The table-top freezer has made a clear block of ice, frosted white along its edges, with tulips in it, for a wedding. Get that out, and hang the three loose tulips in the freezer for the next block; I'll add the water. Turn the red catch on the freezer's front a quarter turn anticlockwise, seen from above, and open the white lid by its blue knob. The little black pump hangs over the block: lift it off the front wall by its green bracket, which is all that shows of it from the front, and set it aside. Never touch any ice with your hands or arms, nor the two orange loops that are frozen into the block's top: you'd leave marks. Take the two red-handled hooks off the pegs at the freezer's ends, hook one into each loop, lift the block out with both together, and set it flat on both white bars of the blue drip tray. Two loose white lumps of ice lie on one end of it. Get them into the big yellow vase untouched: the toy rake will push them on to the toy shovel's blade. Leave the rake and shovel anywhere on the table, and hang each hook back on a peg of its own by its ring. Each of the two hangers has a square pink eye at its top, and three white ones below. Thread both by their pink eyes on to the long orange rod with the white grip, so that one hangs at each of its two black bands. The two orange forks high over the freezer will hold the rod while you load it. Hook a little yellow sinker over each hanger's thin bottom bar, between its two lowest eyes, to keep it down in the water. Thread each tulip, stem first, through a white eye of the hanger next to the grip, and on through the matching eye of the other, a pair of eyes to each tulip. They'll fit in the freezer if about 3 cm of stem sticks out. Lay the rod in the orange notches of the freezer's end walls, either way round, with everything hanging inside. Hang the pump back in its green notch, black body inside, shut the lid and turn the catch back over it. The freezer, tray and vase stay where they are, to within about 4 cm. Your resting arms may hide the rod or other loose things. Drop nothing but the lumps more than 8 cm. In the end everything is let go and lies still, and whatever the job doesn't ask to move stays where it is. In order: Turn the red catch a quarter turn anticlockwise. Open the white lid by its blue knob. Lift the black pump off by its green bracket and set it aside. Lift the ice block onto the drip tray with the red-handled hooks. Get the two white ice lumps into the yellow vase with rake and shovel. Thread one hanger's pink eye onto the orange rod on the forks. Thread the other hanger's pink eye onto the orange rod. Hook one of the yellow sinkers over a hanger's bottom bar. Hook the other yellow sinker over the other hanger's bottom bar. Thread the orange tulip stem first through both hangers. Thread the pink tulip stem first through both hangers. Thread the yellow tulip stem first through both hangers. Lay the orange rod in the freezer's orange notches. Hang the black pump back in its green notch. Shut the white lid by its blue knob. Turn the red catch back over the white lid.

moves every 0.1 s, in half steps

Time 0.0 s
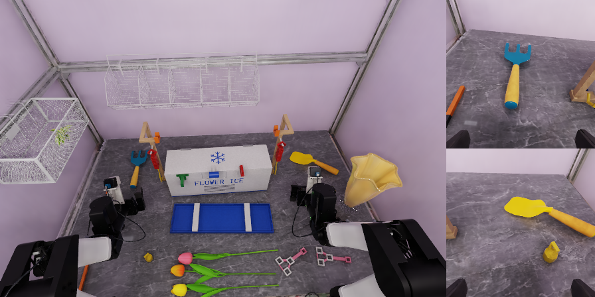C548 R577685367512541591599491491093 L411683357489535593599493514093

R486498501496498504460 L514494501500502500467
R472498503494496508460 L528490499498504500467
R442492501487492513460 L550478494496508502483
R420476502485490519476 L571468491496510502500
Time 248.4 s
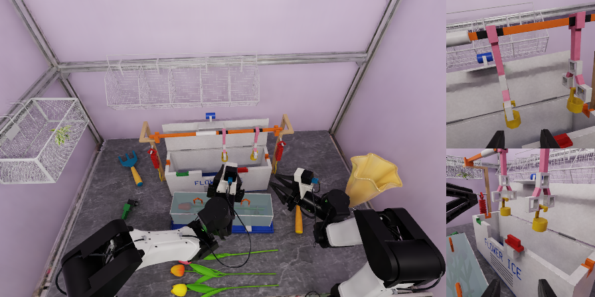C548 R539659353418491557557500582035 L503643354513494599598517488033

L518528451474544543500
L518536453472542541500
L518540453472542541500
L516548455470542539500
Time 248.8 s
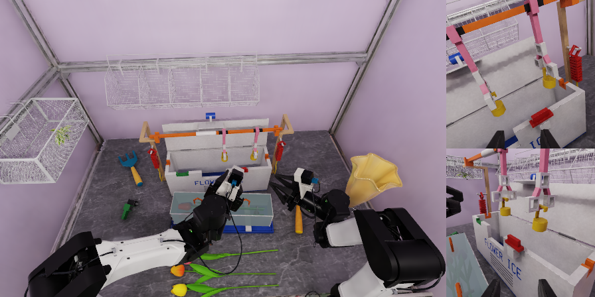C548 R539659353418491557557500582035 L506645349531509594589531467033

L516552457470540539500
L514552457468540536500
L510546456468538534500
L504534454468538530500
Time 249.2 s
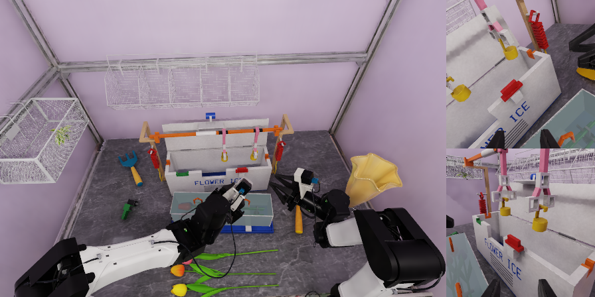C548 R539659353418491557557500582035 L510655342545531584574540446033

L496524452471536527500
L489526447471536525500
L485532441469534524500
L479538435467534526500
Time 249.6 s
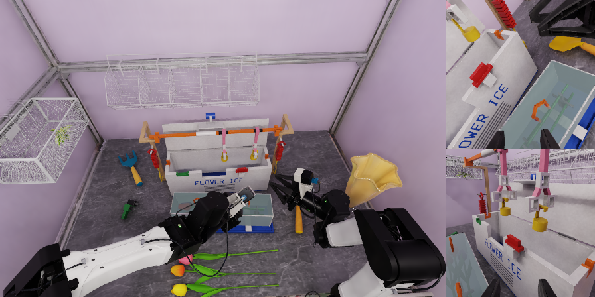C548 R539659353418491557557500582035 L510661335552550570557540428033

L475540431467534526500
L468542426467532524500
L464544422469532524500
L469526442477522517500
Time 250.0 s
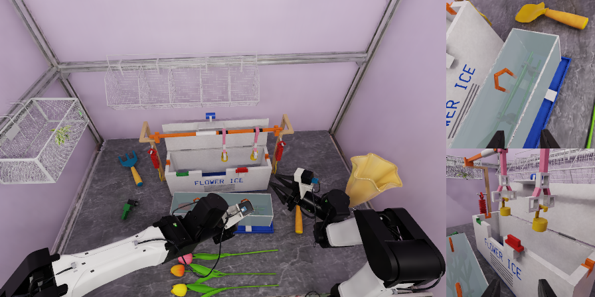C548 R539659353418491557557500582035 L507669326553567552539535415033

L465530440477522515500
L461538434475522517500
L463532442477520515500
L455540432473520517500
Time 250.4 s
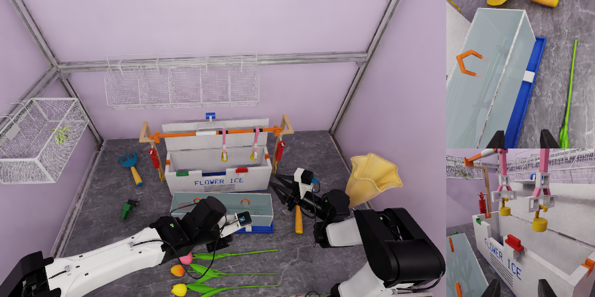C548 R539659353418491557557500582035 L504674318552575540528530409033

L450546423471522519500
L451540431473520517500
L448538425471520517500
L448536421469520516500
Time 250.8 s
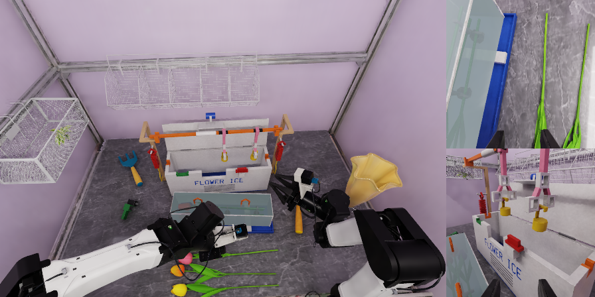C548 R539659353418491557557500582035 L500680310548584526516521404033

L450532425471518515500
L450530427471518513500
L453526432473516511500
L455522434474514509500
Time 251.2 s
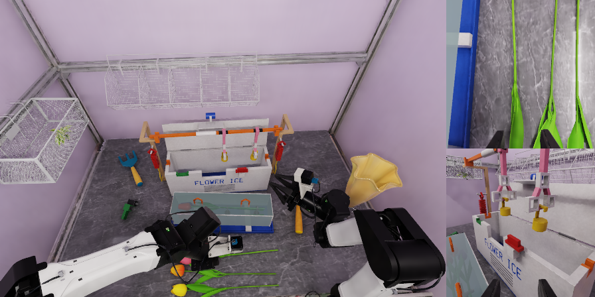C548 R539659353418491557557500582035 L495684302544589513506511401033

L459518442476510507500
L464514452480508505500
L474516463484506503500
L481518471488502503500
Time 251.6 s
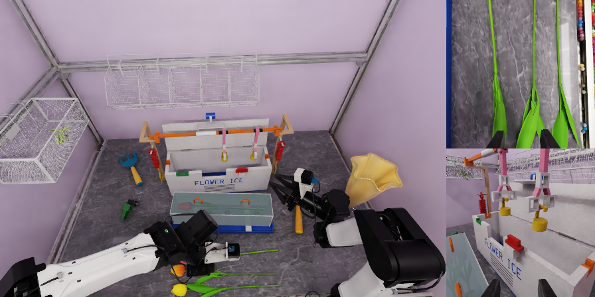C548 R539659353418491557557500582035 L492686297542591506502505400033

L485518475490502501500
L489522477490500501500
L491524480490500501500
L495526482490500500500
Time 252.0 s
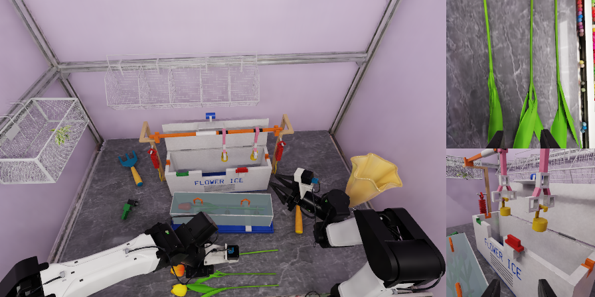C548 R539659353418491557557500582035 L492688297541591505502504400033

L495520484492500500500
L495514484492500500500
L495508484492500498500
L493508482492500500500
